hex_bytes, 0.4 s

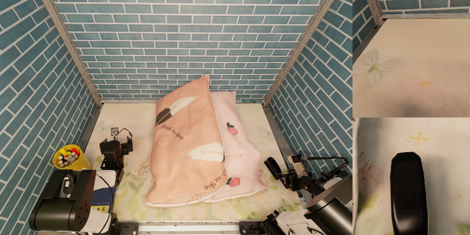R 513 740 283, -20 71 68, 97 4 24, 67. L -291 691 433, -29 34 90, 96 16 25, 96. Camera 801, 1 77 64, 100 -1 0

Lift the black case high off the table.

7B47FC8DD80D7FA7FA4E7800800800800800800000
